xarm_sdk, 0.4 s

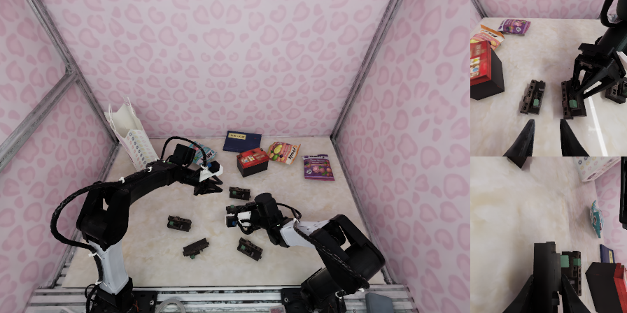R 294 -74 55, 53 62 -58, 74 0 68, 30. L 364 3 128, -1 -84 -54, -100 0 2, 31. Camera -121 -61 880, 65 0 -76, -1 -100 -1
right.set_servo_cartesian([293.8, -73.6, 54.6, 130.4, -27.2, 118.4])
right.set_gripper_position(273)
left.set_servo_cartesian([364.2, 2.7, 128.0, 178.2, -57.4, -88.3])
left.set_gripper_position(284)

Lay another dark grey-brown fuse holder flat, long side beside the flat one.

right.set_servo_cartesian([294.3, -72.7, 42.9, 129.9, -27.5, 119.1])
right.set_gripper_position(0)
left.set_gripper_position(291)
